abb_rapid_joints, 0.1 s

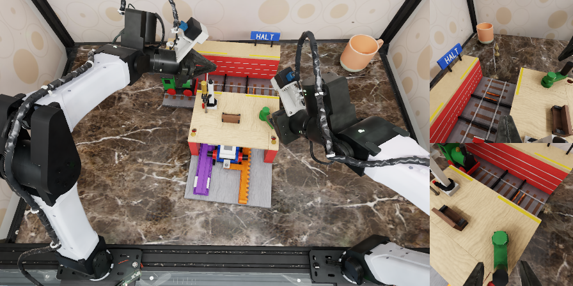R joints 29 74 51 -21 0 -1, 328 -130 169, 62 34 -71, 49 -87 1, 38. L joints -16 115 90 -18 55 35, 449 34 204, 18 -90 -39, -98 -20 2, 0. Camera -3 5 702, 43 3 -90, 1 -100 -3
T_ROB_R: MoveAbsJ [28.9,74.4,51.5,-20.8,0.1,-1.5], vmax, fine, tool0;
T_ROB_R: g_MoveTo 38.2;
T_ROB_L: MoveAbsJ [-15.6,114.6,90.4,-17.9,55.0,35.2], vmax, fine, tool0;
T_ROB_L: g_MoveTo 0.3;

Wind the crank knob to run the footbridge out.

T_ROB_R: MoveAbsJ [29.0,75.5,50.2,-19.5,0.0,-1.7], vmax, fine, tool0;
T_ROB_R: g_MoveTo 39.2;
T_ROB_L: MoveAbsJ [-15.5,115.0,88.2,-15.4,54.9,35.3], vmax, fine, tool0;
T_ROB_L: g_MoveTo 1.3;
